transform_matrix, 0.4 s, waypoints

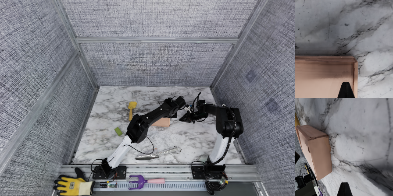R 351 -192 32, 6 78 -62, -7 -62 -78, 0. L 373 -87 72, 38 -3 -93, -9 -100 -1, 0. Camera -124 72 881, 64 0 -77, 0 -100 0
right matrix: 0.996 -0.066 0.058 0.351 -0.086 -0.617 0.782 -0.192 -0.016 -0.784 -0.620 0.032; gripper: 0.000
left matrix: 0.922 -0.091 0.377 0.373 -0.088 -0.996 -0.025 -0.087 0.377 -0.010 -0.926 0.072; gripper: 0.000

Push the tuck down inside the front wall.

right matrix: 0.996 -0.071 0.054 0.352 -0.087 -0.616 0.783 -0.192 -0.022 -0.785 -0.619 0.029
left matrix: 0.942 -0.088 0.324 0.356 -0.088 -0.996 -0.014 -0.100 0.324 -0.015 -0.946 0.061
